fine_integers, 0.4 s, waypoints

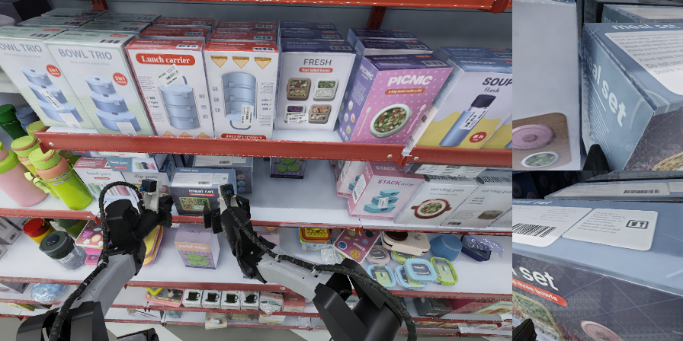R 373 85 413, 88 43 -21, 42 -90 -9, 93. L 387 242 404, 92 -31 -22, -30 -95 8, 0. Camera -62 -31 1005, 70 2 -72, 4 -100 2
37336,8498,41273,-21769,-4044,-17207,9282,38685,24159,40416,22578,-2741,17741,0

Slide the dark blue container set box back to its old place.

35752,5623,41856,-20883,-5047,-16613,9310,38169,16290,41198,21864,-3483,17350,48
